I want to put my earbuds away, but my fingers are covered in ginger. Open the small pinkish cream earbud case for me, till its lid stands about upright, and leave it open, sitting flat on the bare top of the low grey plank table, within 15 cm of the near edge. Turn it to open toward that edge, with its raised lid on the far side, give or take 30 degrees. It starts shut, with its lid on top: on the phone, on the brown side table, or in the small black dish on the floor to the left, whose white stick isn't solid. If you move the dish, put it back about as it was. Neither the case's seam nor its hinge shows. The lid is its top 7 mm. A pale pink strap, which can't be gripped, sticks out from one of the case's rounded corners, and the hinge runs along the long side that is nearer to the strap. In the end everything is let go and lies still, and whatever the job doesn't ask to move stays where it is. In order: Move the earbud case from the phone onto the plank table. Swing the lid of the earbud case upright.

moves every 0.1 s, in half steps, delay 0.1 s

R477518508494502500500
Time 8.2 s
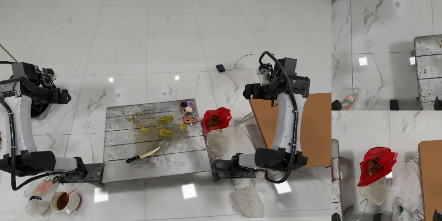C559 R602661368501587550600498500092 L378665365499589546600501501092

R453534516490504501500
R440548523486508501500
R461536519490512501500
R463536519490514501500
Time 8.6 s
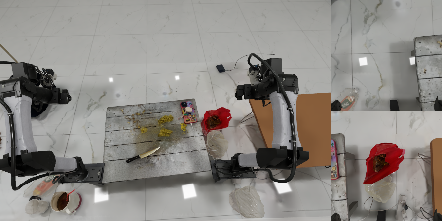C559 R594667370499590544600500503092 L378665365499589546600501501092

R456536521490514499500
R444544524488512499500
R462536521490514499500
R462536521490514501469
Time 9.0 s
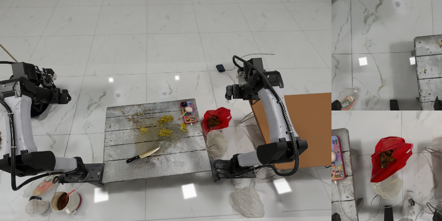C559 R585674373500593537600500500092 L378665365499589546600501501092

R454536524490514501469
R440546527488512501485
R458534521492512499500
R458532521494512498500
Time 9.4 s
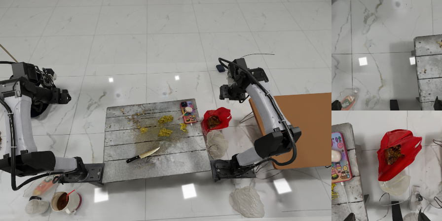C559 R576681376501596529600500497061 L378665365499589546600501501092

R452534524492512501500
R438542529490512501500
R454530526494510500500
R450520530498512502500
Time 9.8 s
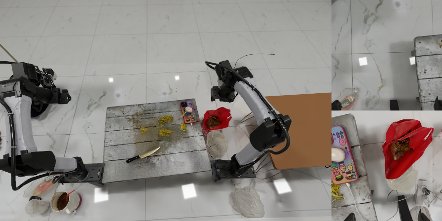C559 R568690378503598520600499494061 L378665365499589546600501501092

R444516534500512502500
R431526539496510502500
R448520532496508502500
R448520530496510504500
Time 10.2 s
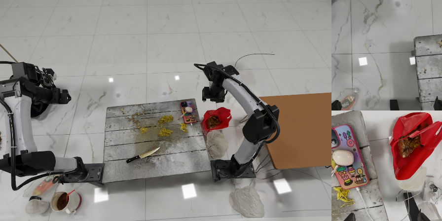C559 R560696381504599513599497490061 L378665365499589546600501501092

R440520531496510504500
R424530532492510505500
R440526523492508505500
R446532522492508507500
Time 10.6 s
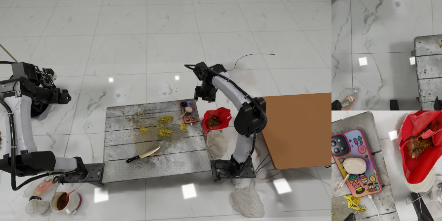C559 R551703385504600509599497487061 L378665365499589546600501501092

R446534522494508506500
R438542525492508507500
R449534516492506507500
R461530513496506506500
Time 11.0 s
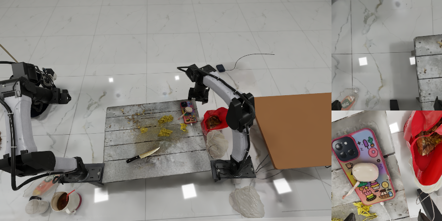C559 R544711387504600502599496484061 L378665365499589546600501501092

R469524514500506506500
R469526516502506506500
R471528512498504504500
R477526508
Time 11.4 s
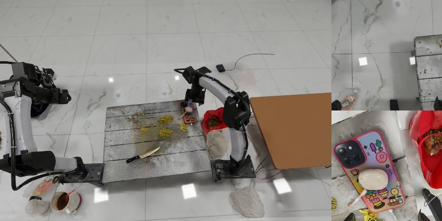C559 R541716388503600500598497481061 L378665365499589546600501501092

R477522508
R479516508
R480516506500502504500
R482520503
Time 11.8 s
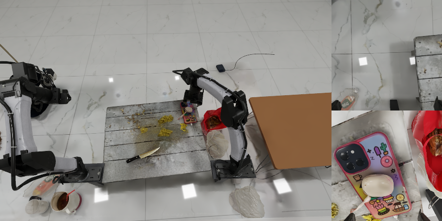C559 R539719389503600499598497480061 L378665365499589546600501501092

R484524501
R486522501
R488516497
R490514497
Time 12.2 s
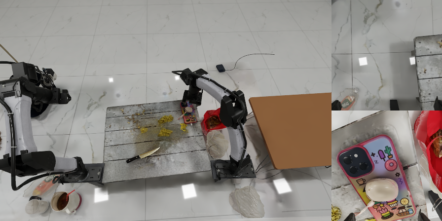C559 R538721390502600500598498479061 L378665365499589546600501501092

R490512497
R492512497
R492510499
R494510498
R494506498
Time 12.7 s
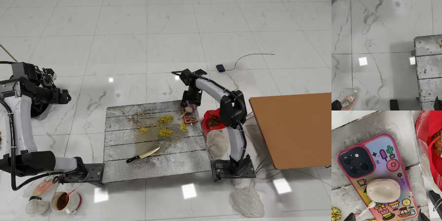C559 R537722390502600499598498479061 L378665365499589546600501501092

hold
hold
hold
hold
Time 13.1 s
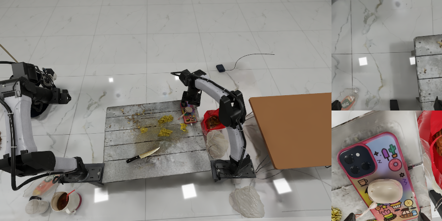C559 R537722390502600499598498479061 L378665365499589546600501501092

hold
R498516498498502500500
R496530496
R497530492
R499532490
R500526494
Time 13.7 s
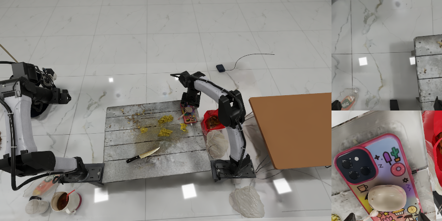C559 R536726389501600499598499478061 L378665365499589546600501501092

R502524496
R502522496
R502522496
R502520496
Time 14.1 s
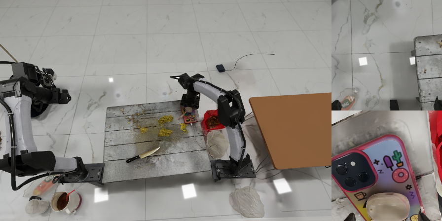C559 R536730389501600499598499478061 L378665365499589546600501501092

R502518496
R502516496
R502512496
R502510496
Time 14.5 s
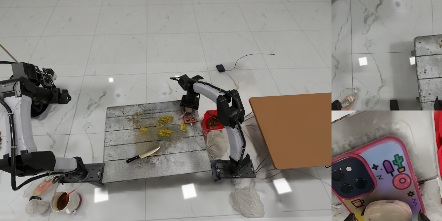C559 R536732389501600498598499478061 L378665365499589546600501501092

R502508498
R502506498
R502506496
R502504498
R502504498
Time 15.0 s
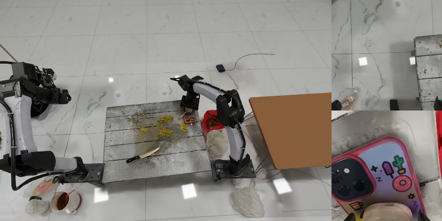C559 R536733389501600498598498478061 L378665365499589546600501501092

hold
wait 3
R500500498500502500495
R500500498500502500495
R500500500500502500492
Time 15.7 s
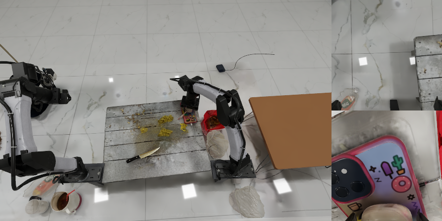C559 R536733389502600498598498478058 L378665365499589546600501501092

R500498500502500500492
R498498502502500500492
R500498500500500500492
R498496502502500500492
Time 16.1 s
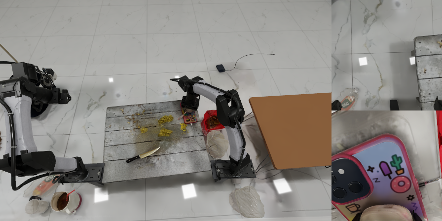C559 R536734388502600497597498478047 L378665365499589546600501501092

R498496502502500500495
R500496502502500500495
R500496502502500500506
R500496502
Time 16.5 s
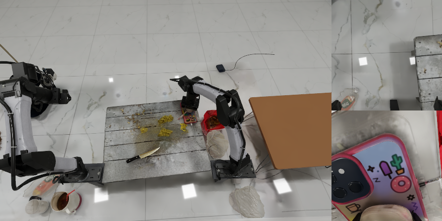C559 R536734388502600498597498478047 L378665365499589546600501501092

R500496502
R500496502
R500496502
R500496502
R500496502
hold
hold
R500496502
R500496502
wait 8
R500484502
R500470502
R498456498500484502500
R494444498502468504500
R490440499504452506500
R488438497506444506500
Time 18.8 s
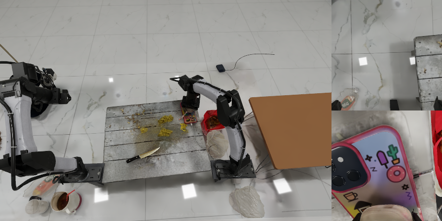C559 R537730387503600496599496484047 L378665365499589546600501501092

R485446491506440506500
R487452485504438506500
R488462477502436504500
R492472469500436502500
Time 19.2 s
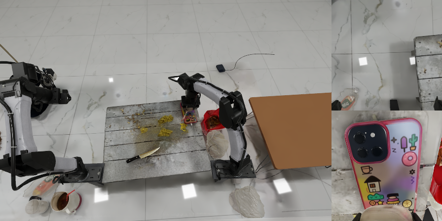C559 R535724385502600498599498510047 L378665365499589546600501501092

R493484460500436502500
R496494452498438500500
R496498452498438500500
R494496454498438500500
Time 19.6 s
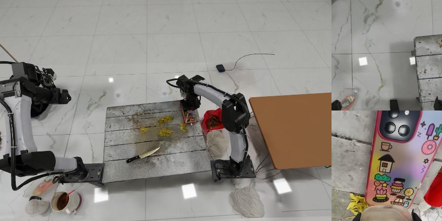C559 R534722379502600499592499539047 L378665365499589546600501501092

R494496454498438500500
R495496456498438500500
R493496456498438502500
R495498456498438502500
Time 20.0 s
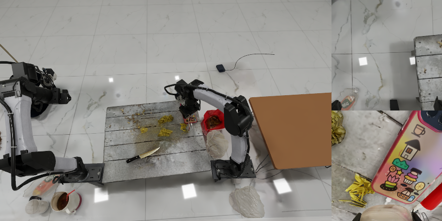C559 R532721372502600499578499563047 L378665365499589546600501501092

R494498454498438502500
R494498454498438502500
R492498454498438500500
R492498454498438500500
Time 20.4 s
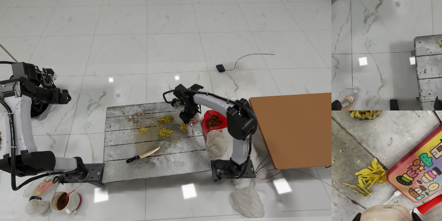C559 R531721365502600499557500582047 L378665365499589546600501501092

R492498454498438500500
R494500454498438502500
R495498456498438502500
R494500454496438500500
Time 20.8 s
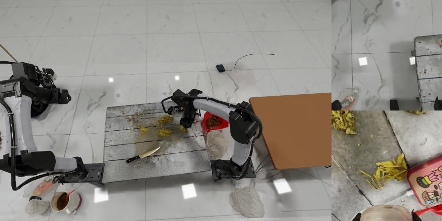C559 R529721358502600500531500595047 L378665365499589546600501501092

R492500454496438500500
R494502452496438500500
R494502454496438500500
R494500454496440500500
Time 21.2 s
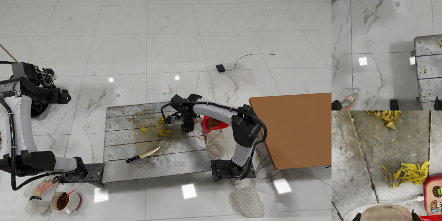C559 R528721351502600500502500600047 L378665365499589546600501501092

R494500454496440500500
R494502452496440500500
R494502452496438500500
R494502454496438500500
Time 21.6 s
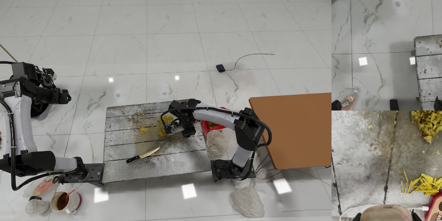C559 R526720344502600500474501596047 L378665365499589546600501501092

R496504454496440500500
R496506454496440500500
R496508454496440500500
R496510454496440500500
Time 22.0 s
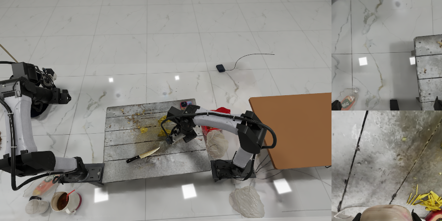C559 R525721337502600500447501585047 L378665365499589546600501501092

R496512454496440500500
R496512454496438498500
R496514454496438498500
R498516454496440498500
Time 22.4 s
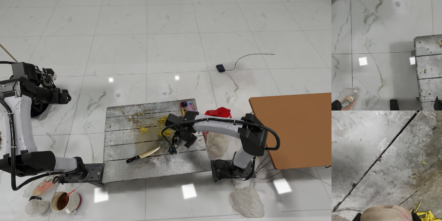C559 R523722330501600500425501566047 L378665365499589546600501501092

R498516454496440498500
R499516456496440498500
R499520460496440498500
R501522462496440498500
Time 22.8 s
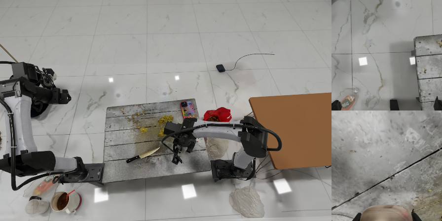C559 R522724324501600501410500543047 L378665365499589546600501501092

R504526468496442496500
R504528474496448496500
R504526480496454496500
R507526483496462496500
